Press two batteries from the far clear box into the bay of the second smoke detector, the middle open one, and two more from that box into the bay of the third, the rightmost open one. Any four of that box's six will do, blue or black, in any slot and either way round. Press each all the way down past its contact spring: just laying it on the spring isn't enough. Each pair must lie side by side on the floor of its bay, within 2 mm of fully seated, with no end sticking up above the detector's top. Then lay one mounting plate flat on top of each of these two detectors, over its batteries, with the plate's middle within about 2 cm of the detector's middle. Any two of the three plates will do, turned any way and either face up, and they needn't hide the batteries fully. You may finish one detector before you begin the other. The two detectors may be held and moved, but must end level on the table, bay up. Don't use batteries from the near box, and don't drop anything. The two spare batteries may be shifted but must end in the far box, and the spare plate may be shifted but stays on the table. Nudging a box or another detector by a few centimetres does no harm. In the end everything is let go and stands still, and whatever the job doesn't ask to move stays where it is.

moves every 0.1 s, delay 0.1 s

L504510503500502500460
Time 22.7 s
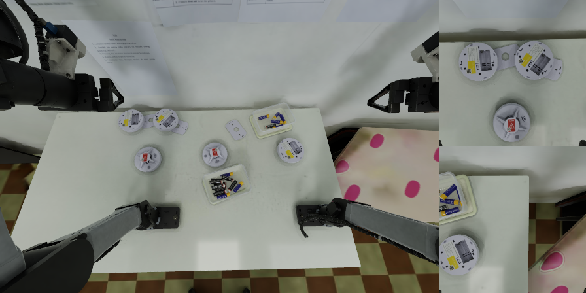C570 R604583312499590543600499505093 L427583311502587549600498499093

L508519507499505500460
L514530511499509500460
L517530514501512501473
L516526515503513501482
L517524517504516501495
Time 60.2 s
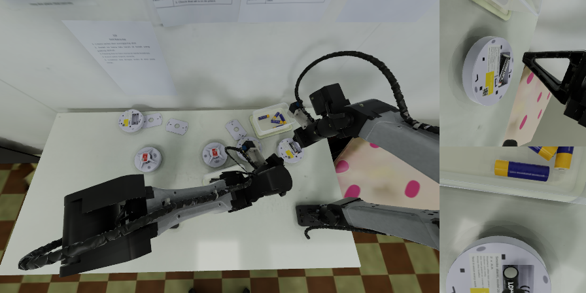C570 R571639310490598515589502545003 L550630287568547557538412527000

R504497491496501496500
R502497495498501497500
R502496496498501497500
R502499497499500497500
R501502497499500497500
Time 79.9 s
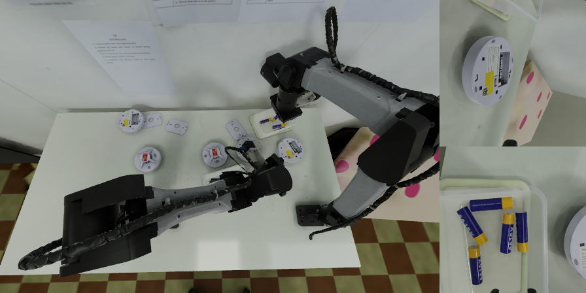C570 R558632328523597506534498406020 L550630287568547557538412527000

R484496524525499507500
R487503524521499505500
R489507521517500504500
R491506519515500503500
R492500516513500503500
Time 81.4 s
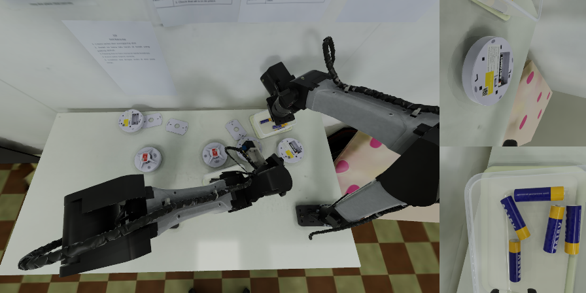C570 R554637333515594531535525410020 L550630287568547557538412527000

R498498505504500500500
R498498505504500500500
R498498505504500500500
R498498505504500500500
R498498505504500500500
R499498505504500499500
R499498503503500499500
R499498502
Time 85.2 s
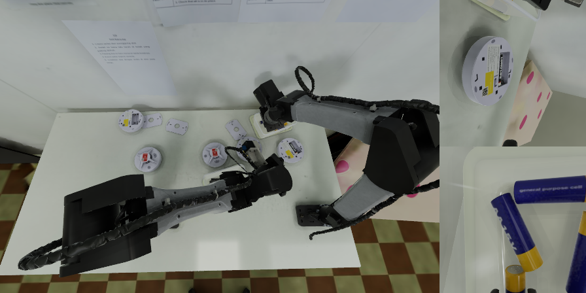C570 R552653337514592537534531411020 L550630287568547557538412527000

R504513498497501499500
R504513498497501498500
R504513498497501498500
R504513498497501498500
R505513498497501499500
R505513498497501499500
R504511498497501499500
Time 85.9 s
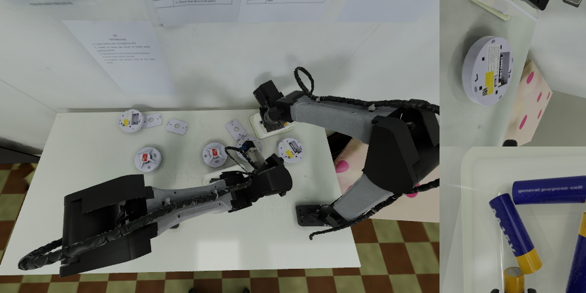C570 R552654337514592537534530411020 L550630287568547557538412527000

R502509499
R502508499
R502508499
R502508499
R502508499
R502508499
R502508499
R502508499
R502507499
R502507499498500499480
R502507499498500499480
R502506499498500500487
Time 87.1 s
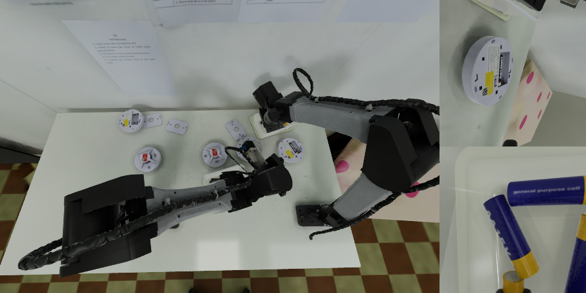C570 R552654337515592537534530411013 L550630287568547557538412527000

R502506498498500500488
R502506498498500499488
R502506498
R502506498
R502506498
R502506498
R502506498
R502506498
R502506498
R502506498
R501496498
R501486498
R500474497
R500463497
R499452496
R499441495
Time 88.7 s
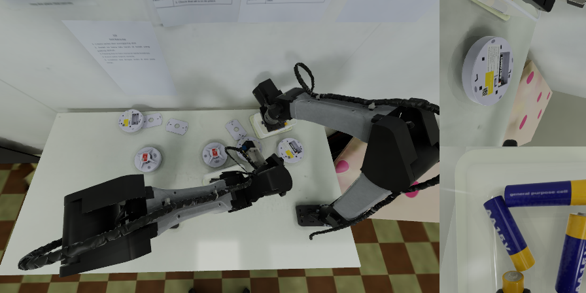C570 R553652336517593533535526410013 L550630287568547557538412527000

R499434495503500503490
R501437492502494503490
R504444487499487503490
R508459481496480502490 L508508507
R508469479495475502490 L515515514
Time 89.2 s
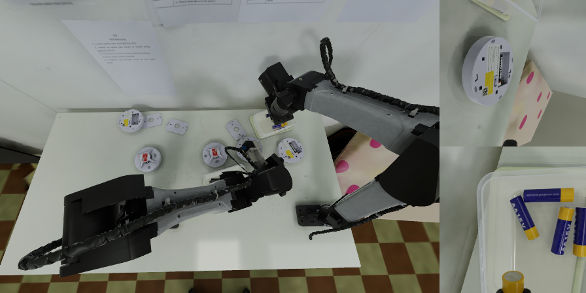C570 R553635334515593534539526412013 L550630287568547557538412527000

R509478480495473502490 L524523521
R509486478495472502490 L527528526
R504489483497478503490 L521520521
R503489486497477503490 L521517520501500498500
R502488487498475503490 L524517520
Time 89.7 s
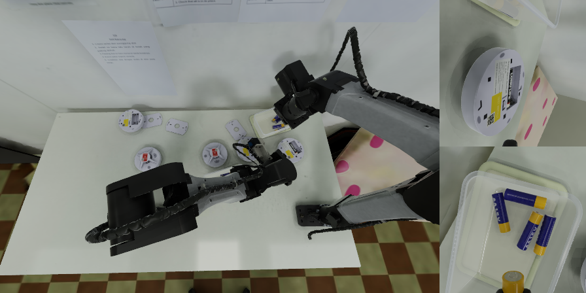C570 R558632328507596528561518423013 L557639293566549557539413529000

R505489486498473503490 L523519519
R505489484498471503490 L517522517
R504489485498470503490 L510519511
R503489485498469503490 L509515508
R503490484497469502490 L503519504499501502500
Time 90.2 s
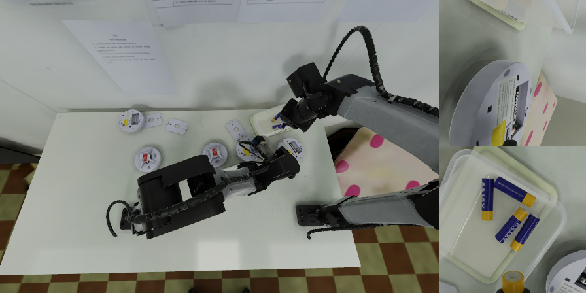C570 R562633323500597522581513443013 L563645298567548558538412528000

R504491483497470501490 L497524502498501506500
R504491483498470501490 L492530500497501509500
R505491482498470501490 L489536498496501511500
R505491482498470501490 L490532499496501510500
R505491483498470501490 L490532499496501510500
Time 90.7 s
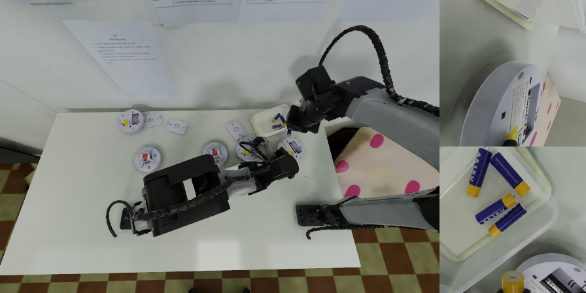C570 R566634319497599515595507471013 L564648298566549557540413529000

R505492482499469501490 L490532499496501510500
R506492481499469500490 L490532499496501510500
R507493481499470500490 L490532499496501510500
R507493481500470500490 L489531499496501510500
R507497481500470500490 L488530498497501510500
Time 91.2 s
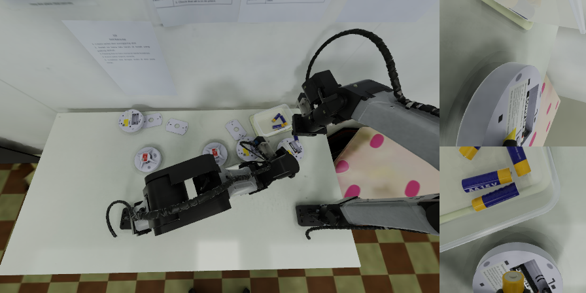C570 R570635314497600508600502504013 L564648299566548557539413529000

R508499480500470500490 L487530498497501509500
R505502485501473500490 L487530497497500510500
R503503489501477501490 L487531497496500510500
R500502493502481501490 L486531497496500510500
R499500496503485502490 L487530497496500510500
